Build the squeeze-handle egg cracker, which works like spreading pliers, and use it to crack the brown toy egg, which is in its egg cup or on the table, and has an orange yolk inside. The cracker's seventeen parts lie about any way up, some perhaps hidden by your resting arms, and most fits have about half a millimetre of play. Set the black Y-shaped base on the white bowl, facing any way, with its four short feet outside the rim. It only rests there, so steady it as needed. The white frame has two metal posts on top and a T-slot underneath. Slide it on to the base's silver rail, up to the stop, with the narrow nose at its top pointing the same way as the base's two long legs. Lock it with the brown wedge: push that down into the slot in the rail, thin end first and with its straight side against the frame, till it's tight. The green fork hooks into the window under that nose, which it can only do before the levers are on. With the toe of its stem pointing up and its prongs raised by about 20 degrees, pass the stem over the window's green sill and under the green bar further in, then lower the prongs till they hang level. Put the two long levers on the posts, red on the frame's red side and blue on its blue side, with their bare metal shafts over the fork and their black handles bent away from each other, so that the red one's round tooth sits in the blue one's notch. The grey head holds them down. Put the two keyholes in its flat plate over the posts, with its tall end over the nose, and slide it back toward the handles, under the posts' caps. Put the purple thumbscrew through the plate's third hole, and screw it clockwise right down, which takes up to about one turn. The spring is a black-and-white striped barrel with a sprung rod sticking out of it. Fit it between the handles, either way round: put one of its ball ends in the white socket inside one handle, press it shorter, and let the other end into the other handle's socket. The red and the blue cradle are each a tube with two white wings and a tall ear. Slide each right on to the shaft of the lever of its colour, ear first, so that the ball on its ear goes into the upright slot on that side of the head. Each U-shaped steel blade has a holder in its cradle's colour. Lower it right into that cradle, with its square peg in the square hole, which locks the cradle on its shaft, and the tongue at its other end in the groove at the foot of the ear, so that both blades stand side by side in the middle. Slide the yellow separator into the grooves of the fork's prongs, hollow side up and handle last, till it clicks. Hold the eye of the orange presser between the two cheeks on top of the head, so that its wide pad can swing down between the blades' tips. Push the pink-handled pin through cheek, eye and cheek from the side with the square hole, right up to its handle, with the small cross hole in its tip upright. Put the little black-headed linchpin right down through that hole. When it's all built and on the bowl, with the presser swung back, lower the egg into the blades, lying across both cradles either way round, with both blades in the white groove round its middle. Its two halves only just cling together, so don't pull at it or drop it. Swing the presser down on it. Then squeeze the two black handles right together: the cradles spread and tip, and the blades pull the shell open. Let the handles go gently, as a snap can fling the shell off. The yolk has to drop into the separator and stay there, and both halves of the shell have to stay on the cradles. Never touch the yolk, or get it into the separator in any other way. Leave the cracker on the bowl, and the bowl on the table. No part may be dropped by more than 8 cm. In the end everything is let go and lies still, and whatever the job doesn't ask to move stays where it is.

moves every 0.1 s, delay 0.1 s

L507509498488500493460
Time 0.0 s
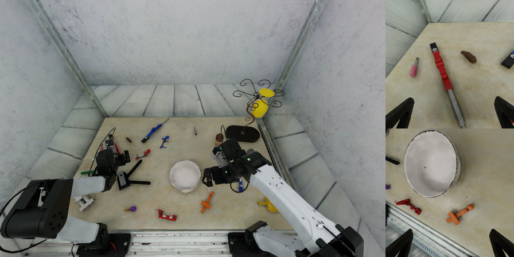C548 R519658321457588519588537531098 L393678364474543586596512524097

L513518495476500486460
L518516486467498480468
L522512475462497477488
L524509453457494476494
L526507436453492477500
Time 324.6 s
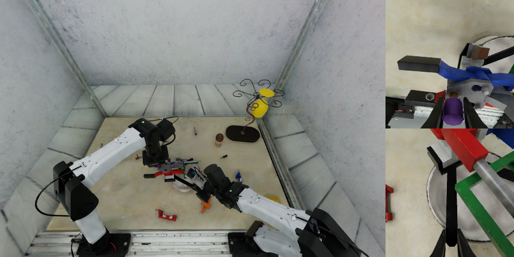C548 R498677320435568533544498590015 L459655333501600503599498514021

L500500498499555501490
L500501498499556501490
L500501498499556501490
L500501498499556501490
L500501498499556501490
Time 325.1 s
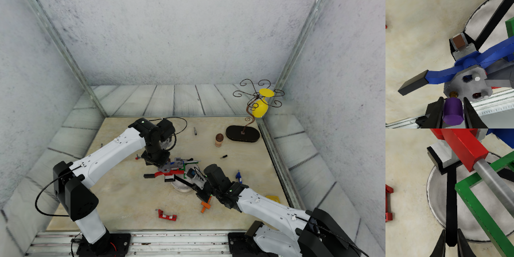C548 R498677320435568533544498590015 L459655335502600502588499453021

L499501498499555502490
L499501498499541502490
L499501498499527501490
L499501497499515501490
L498501498499509501490
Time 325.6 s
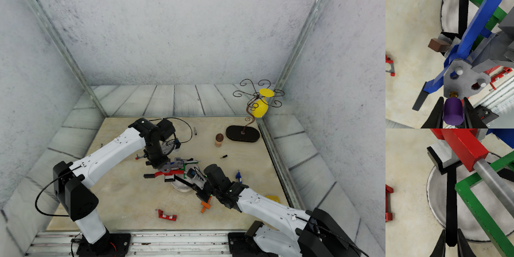C548 R498677320435568533544498590015 L459655336503600500557499418021

L498501498499506501490
L498501498499505501490
L498501498499504501490
L498501498499503501490
L498501498499503501490
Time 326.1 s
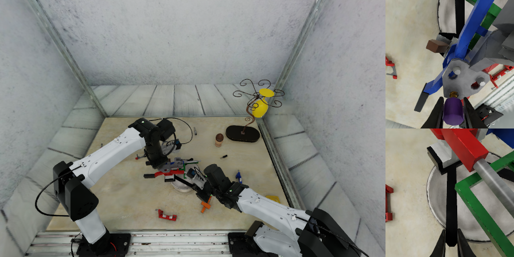C548 R498677320435568533544498590015 L459655336503600500553499415021

L498501498499503501490
L498501498499503501490
L498501498
L498501498
L498501498
L498501498
L498501498
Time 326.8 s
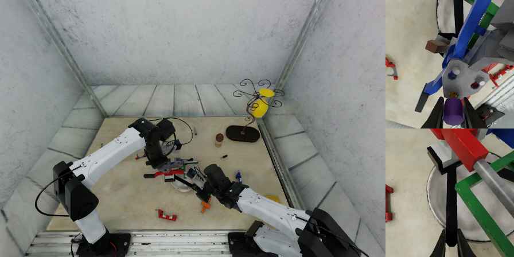C548 R498677320435568533544498590015 L459655336503600500551499414021

L498501498
L498501498
L498501498499499501514
L498501498499499501513
L499501498499499501510
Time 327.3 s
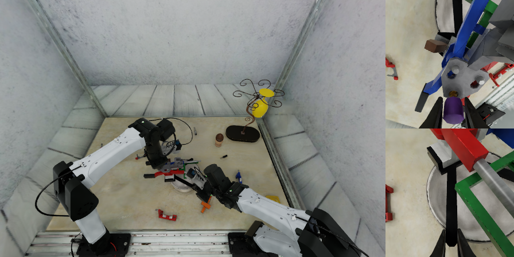C548 R498677320435568533544498590015 L458655336502600499550498414028

hold
L502501503
L503501504
L503501504502478499500
L504501504502456499500
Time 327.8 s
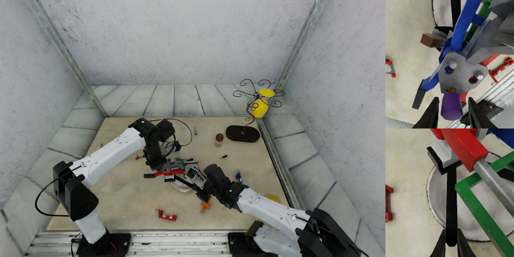C548 R498677320435568533544498590015 L458655335501600497552497414033

L504501504502438499500
L504501504502428498500
L504501504502424498500
L504501504503421498500
L504501504503420498500
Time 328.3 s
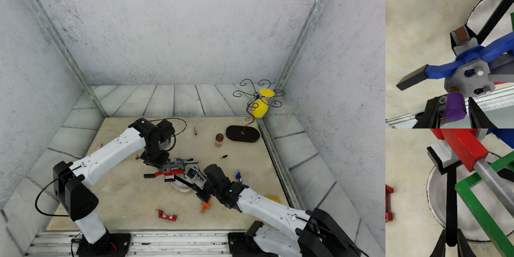C548 R498677320435568533544498590015 L458655333501600499595499469033

L504501504503419498500
L504501504503419498500
L505501504503419498500
L504501504503419498500
L504500504502420498500
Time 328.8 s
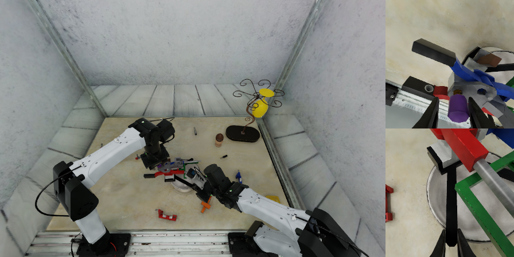C548 R498677320435568533544498590015 L460655331499600501581500558033

L504501504502441498479
L504500504502463498479
L503501503501480499488
L502500501501489499493
L502501501501493499493
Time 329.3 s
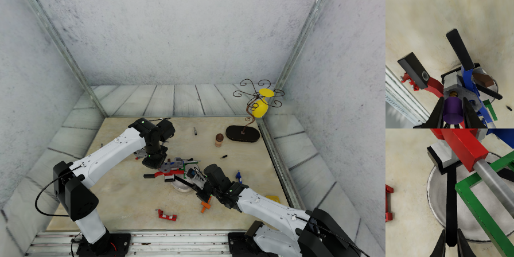C548 R498677320435568533544498590015 L462655332499600503538498592020

L502501501501495499493
L502501501501497500490
L502500501
L502501501
L502501501
